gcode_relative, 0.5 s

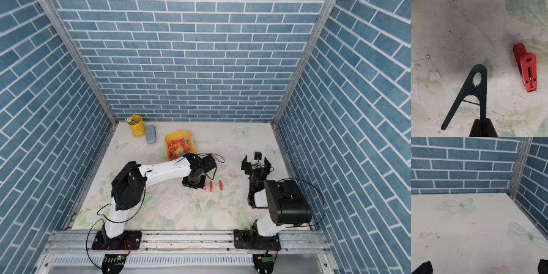R 359 -342 128, 97 -22 -13, -20 -97 11, 92. L 235 -20 60, 10 4 -99, -22 -97 -6, 4. Camera -127 -67 879, 64 -1 -77, 0 -100 1

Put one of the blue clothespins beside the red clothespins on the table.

T2 G91 G1 X-1.0 Y-0.3 Z-23.4 A0.1 B0.1 C0.2 S0.0
